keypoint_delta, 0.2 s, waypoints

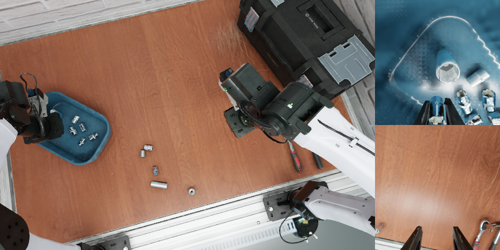R 132 603 151, -11 97 21, 87 -1 50, 40. L -402 733 136, -4 100 9, 96 1 27, 15. Camera 768, 0 98 21, 100 0 0

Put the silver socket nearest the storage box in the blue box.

R500500500496500498504500502 L500507504486499501514500510
